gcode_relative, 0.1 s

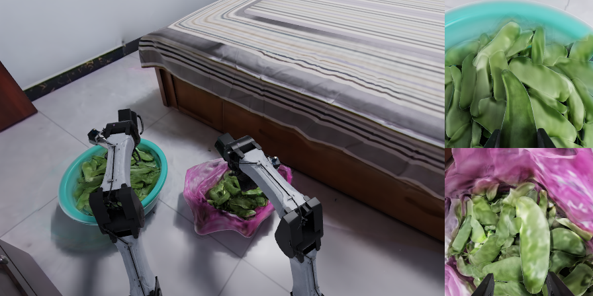R 372 -80 195, 26 -32 -91, -94 -29 -17, 48. L 439 433 223, 15 62 -77, 97 -25 -2, 33. Camera -88 12 890, 67 2 -75, 2 -100 0

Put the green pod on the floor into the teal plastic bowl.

T1 G91 G1 X-1.4 Y-3.7 Z-7.2 A-0.5 B2.2 C0.0 S47.4
T2 G91 G1 X-0.7 Y2.3 Z-4.0 A0.0 B-0.2 C0.0 S30.6
